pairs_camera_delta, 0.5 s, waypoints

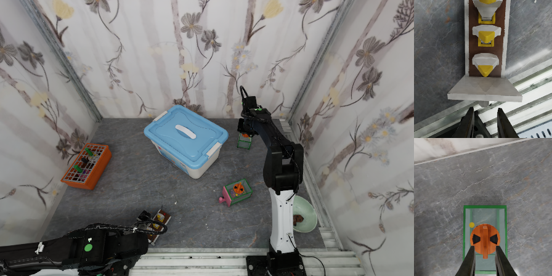R 205 -38 935, 10 18 98, 97 18 -14, 23. L -242 376 640, 12 43 89, 87 38 -30, 28. Camera 803, 1 -63 -77

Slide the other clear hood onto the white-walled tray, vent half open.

R: position x=+2 y=+6 z=+21 rotation rx=+0.4 ry=-0.3 rz=+0.4 grip=+1 | L: position x=-1 y=+15 z=+21 rotation rx=-0.9 ry=-0.2 rz=+1.0 grip=+1
